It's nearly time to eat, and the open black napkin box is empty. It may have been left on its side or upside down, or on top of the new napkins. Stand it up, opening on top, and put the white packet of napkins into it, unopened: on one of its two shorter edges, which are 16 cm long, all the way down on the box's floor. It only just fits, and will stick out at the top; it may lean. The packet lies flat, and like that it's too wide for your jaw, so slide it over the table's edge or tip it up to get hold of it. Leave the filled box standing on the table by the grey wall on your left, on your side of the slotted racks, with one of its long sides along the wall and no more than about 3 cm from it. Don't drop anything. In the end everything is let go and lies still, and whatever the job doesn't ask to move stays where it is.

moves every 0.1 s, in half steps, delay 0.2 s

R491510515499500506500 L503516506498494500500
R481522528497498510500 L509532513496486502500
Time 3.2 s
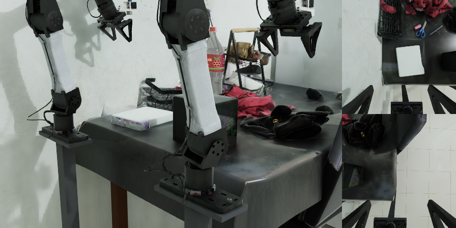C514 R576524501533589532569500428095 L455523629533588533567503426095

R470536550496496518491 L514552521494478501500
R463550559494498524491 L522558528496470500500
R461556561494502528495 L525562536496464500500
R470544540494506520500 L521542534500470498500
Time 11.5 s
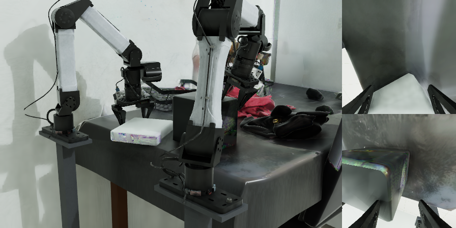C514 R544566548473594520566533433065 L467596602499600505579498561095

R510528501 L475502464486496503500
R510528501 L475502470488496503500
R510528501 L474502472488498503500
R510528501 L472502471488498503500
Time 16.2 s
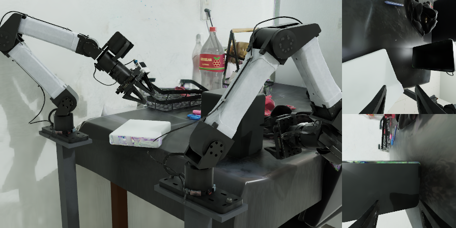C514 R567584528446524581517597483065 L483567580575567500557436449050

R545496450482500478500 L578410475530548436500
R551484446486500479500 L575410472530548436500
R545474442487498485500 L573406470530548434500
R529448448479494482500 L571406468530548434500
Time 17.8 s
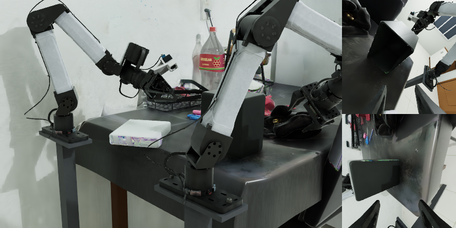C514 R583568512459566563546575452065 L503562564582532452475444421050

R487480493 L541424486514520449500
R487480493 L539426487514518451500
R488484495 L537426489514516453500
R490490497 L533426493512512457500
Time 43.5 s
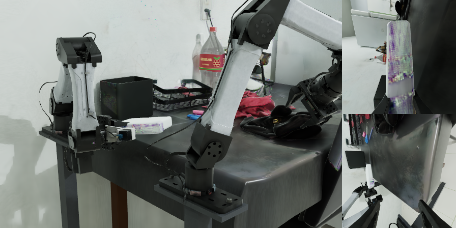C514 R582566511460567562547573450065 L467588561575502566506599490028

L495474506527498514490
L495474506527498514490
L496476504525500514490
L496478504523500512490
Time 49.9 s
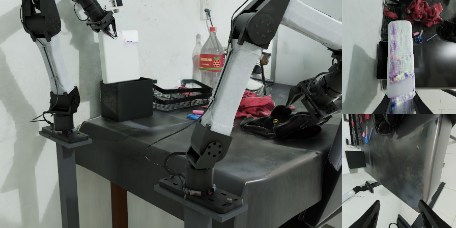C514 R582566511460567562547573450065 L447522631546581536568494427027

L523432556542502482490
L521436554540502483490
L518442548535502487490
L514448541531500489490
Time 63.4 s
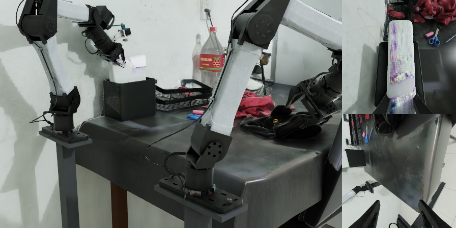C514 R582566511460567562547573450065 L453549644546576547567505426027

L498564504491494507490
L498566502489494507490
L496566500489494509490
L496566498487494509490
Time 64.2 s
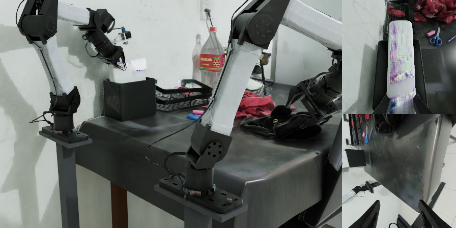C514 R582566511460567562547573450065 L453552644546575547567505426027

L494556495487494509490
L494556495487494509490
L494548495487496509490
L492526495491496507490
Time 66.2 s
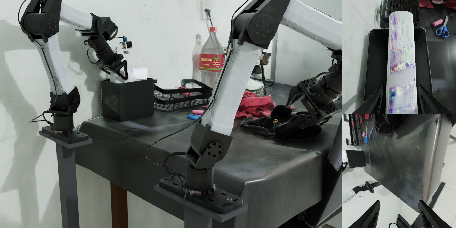C514 R582566511460567562547573450065 L452561643539582542569504428063

L511488509506502495500
L509488509506502495500
L509488509506502495500
L509488509506502495500
L504480502505502494500
L497474494504502496500
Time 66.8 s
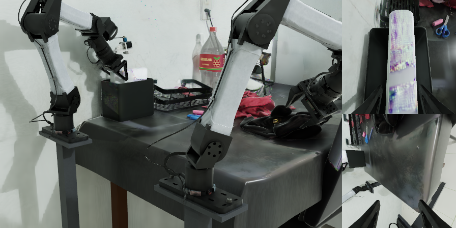C514 R582566511460567562547573450065 L452561643539582542569504428064

L484454479
L475432466
L466418457
L462420451
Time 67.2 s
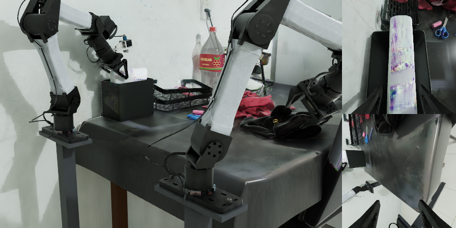C514 R582566511460567562547573450065 L451558643540580544569505428064

L468434451490504499500
L478442454486504501500
L487462461486504501500
L493482465486504501500
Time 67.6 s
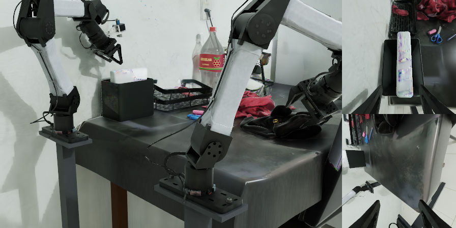C514 R582566511460567562547573450065 L447543641542577549569507428064

L492504471486502503500
L492510475486502503500
L494506481490500501500
L495504484492500501500
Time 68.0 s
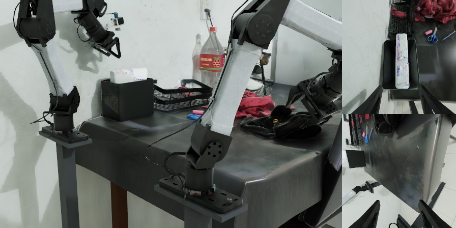C514 R582566511460567562547573450065 L446539638542578547569506427064

L497504486492500499500
L497504486492500499500
L497502488494500499500
L499500492
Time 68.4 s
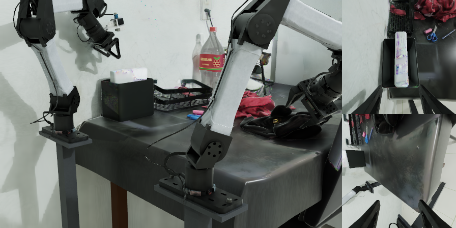C514 R582566511460567562547573450065 L446539637542579545568506427064

L499500494
hold
hold
hold
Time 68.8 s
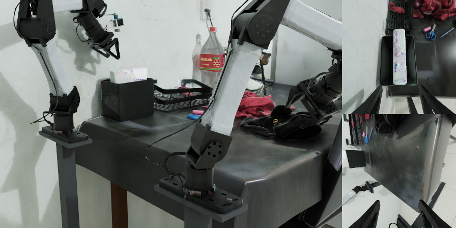C514 R582566511460567562547573450065 L445540636542580543568504427064

hold
hold
hold
hold
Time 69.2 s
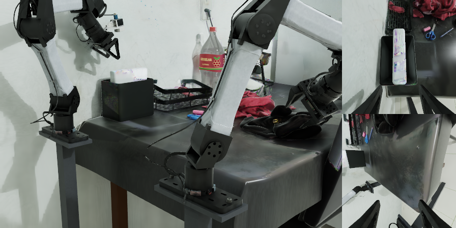C514 R582566511460567562547573450065 L445540636542580543568504427064

hold
hold
hold
hold
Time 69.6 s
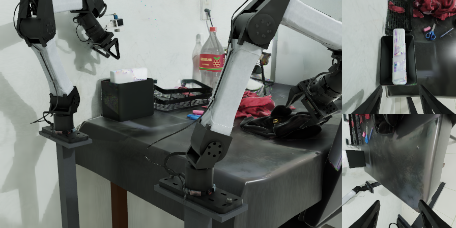C514 R582566511460567562547573450065 L445540636542580543568504427064

hold
hold
hold
hold
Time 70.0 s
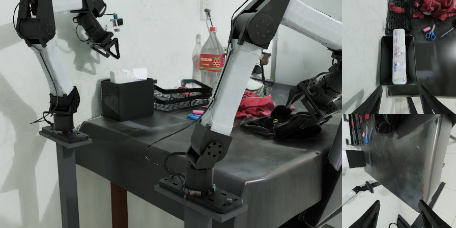C514 R582566511460567562547573450065 L445539636542580544568504427064

done
